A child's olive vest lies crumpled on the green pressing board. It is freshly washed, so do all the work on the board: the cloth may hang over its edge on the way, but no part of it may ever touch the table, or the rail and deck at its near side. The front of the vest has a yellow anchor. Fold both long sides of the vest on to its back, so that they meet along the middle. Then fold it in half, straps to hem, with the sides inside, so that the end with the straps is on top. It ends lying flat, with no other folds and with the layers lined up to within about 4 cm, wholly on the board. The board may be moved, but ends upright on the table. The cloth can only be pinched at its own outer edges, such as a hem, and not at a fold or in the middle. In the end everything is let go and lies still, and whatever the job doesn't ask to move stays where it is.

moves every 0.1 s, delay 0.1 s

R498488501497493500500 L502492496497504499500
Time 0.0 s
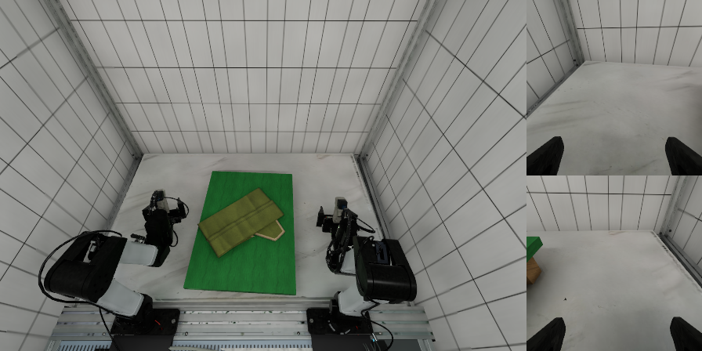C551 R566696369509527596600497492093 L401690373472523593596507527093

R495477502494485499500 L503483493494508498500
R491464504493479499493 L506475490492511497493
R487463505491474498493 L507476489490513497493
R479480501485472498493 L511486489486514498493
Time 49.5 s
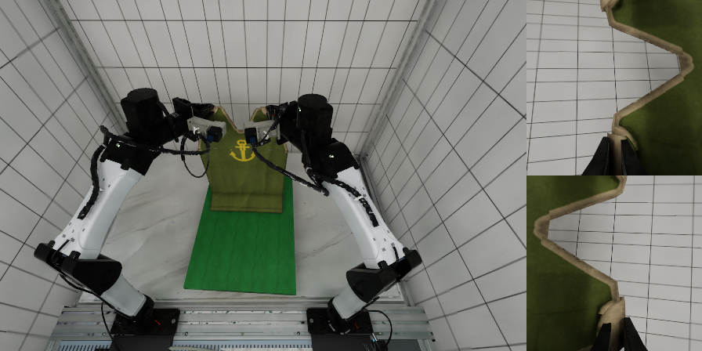C551 R500593386451510586493401507011 L463593388562512578494599489011

R504434488527494506490 L504427487531508493490
R505431496532494506490 L504423495536508493490
R505432502536494505490 L504424500540508494490
R505436497532494505490 L503425494537508494490
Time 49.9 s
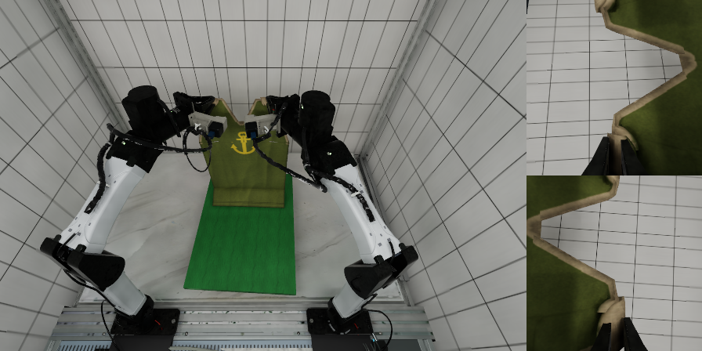C551 R500587391449497586494401492011 L463589394562501578495600503011

R505437498535494504490 L503426495540508494490
R504439487530494504490 L503427484536508494490
R505440480526494504490 L502427477532508494490
R505445474521495504490 L501432470527507495490
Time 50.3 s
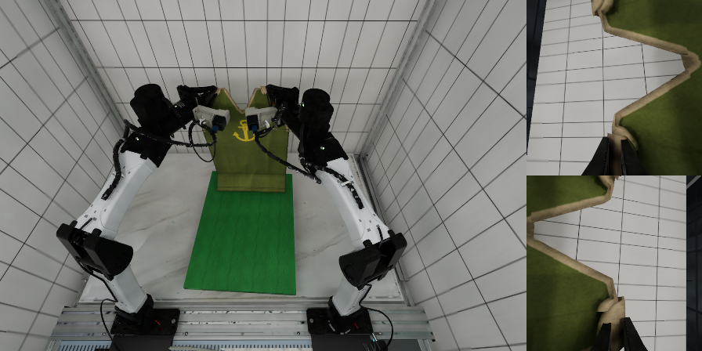C551 R500585398449486585494402480011 L464587401563491577496599515011

R505447472519495504490 L500434467525507496490
R506448483526495503490 L501435478531507496490
R507447494533495502490 L501435490538507496490
R507453509538496502490 L502442505543506496490
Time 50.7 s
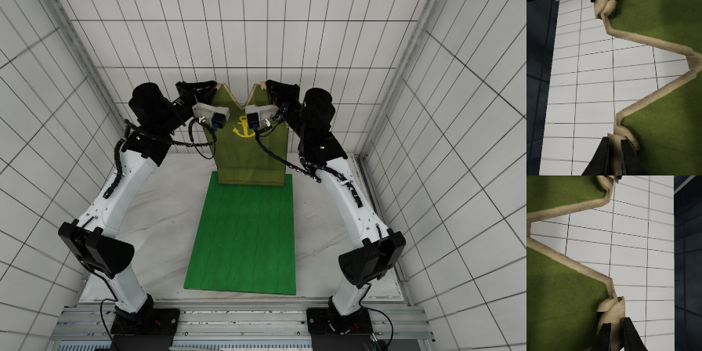C551 R501579398447475581495406467011 L464580401564479573498596529011

R505462519538497501490 L502456516542505497490
R503463506531497501490 L502463505534505498490
R505456496528496501490 L501462497529505498490
R507447485525496502490 L500456487526505498490
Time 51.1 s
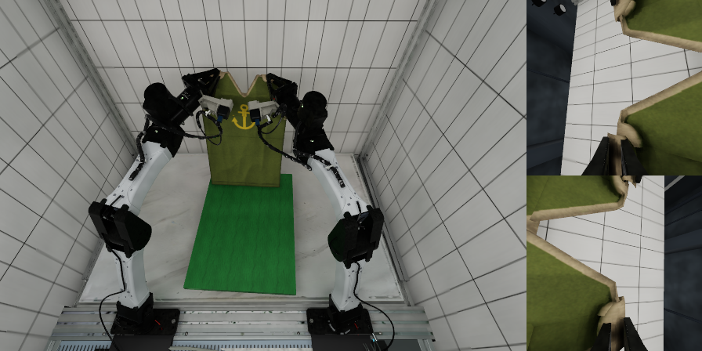C551 R500585413446464576493412454011 L465583415565466568499589546011

R509444485525497503490 L499450485526504497490
R508457489520497502490 L499460488521504498490
R505468489515498501490 L499471488516503499490
R504475489512498501490 L500480489513503500490
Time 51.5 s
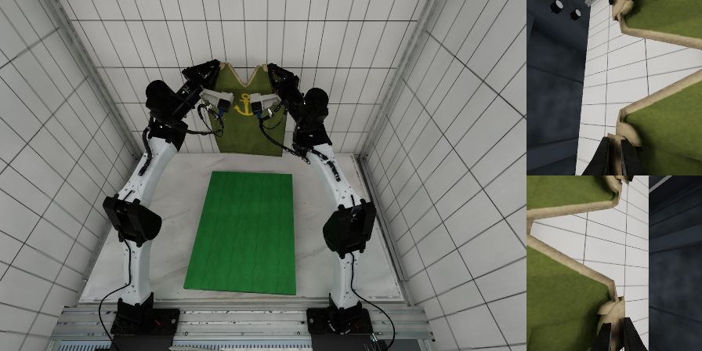C551 R501579415446454570496418443011 L465576417565456562501582557011

R504475486511498501490 L500484488511503500490
R505473484512498501490 L500483486511503500490
R506473484512498501490 L500483486511503500490
R507473485512498501490 L500482486512503499490
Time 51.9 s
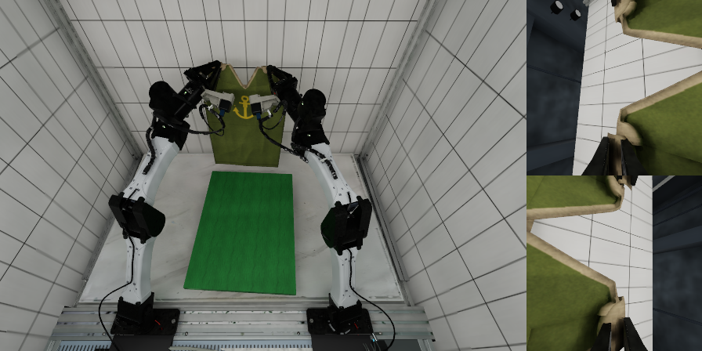C551 R500581418445454570495418443011 L466578419565456562501582557011

R507474486511498501490 L500483487512503499490
R506475486511498501490 L499482487512503499490
R505473483511498501490 L499478484512503499490
R505470481511498502490 L499474480513503499490
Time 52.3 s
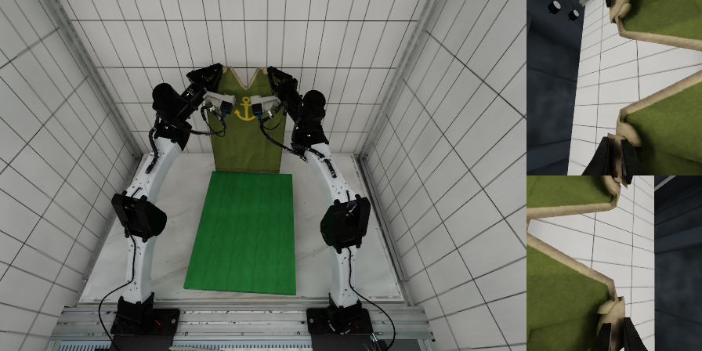C551 R501583420445454570495418443011 L466581422566457562501583556011

R505468480511498502490 L499471477513503499490
R505469480511498502490 L499471477513503499490
R505469480511498502490 L499471477513503499490
R505470481511498502490 L499471478513503499490
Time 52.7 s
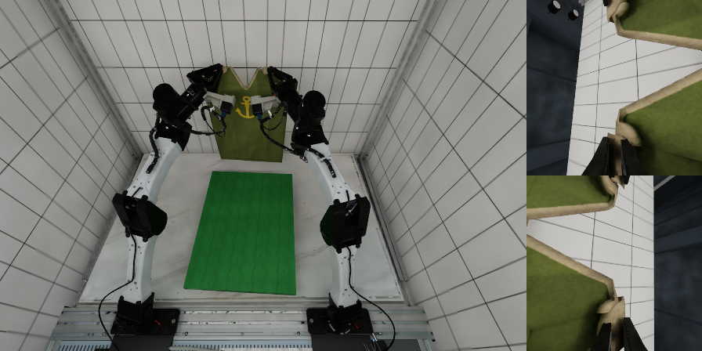C551 R501583420445453569495419442011 L466581422566457562501582557011

R505472482509498501490 L498473479512503499490
R504479486507499501490 L498478483509502499490
R502488491503499501490 L499489491505501499490
R501495495 L499495496
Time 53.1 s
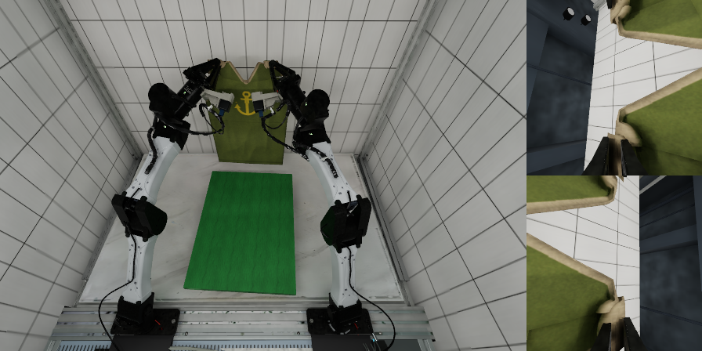C551 R502576416445447564497424435011 L466575417567450555503576565011

R500496497 L499497498
R501497497
R501497497
R501497497
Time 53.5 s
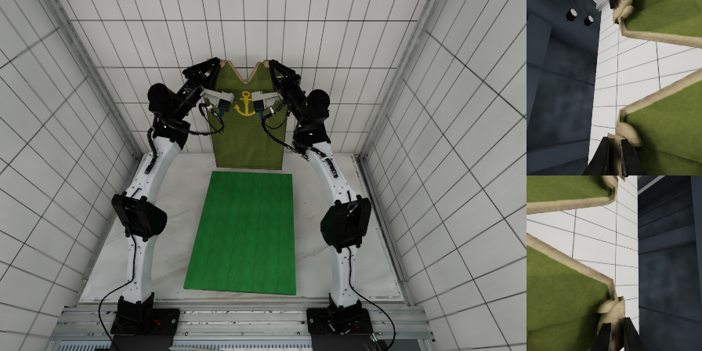C551 R502576416445447564498424435011 L466575417567449555503575566011

R501497498
R501497498
R501497498
R501498498
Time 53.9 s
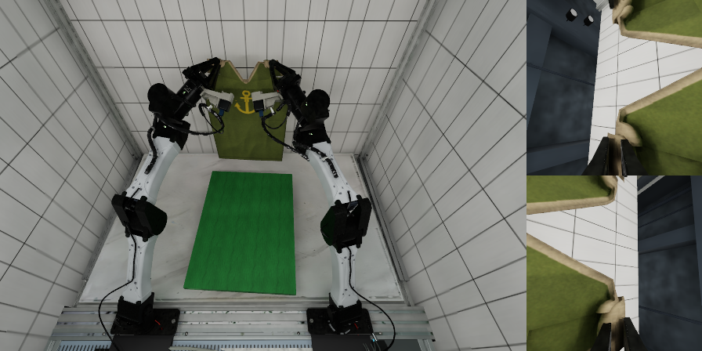C551 R502576416445447564498424435011 L466575417567449555503575566011

R500498499
hold
R500502502
R499503502
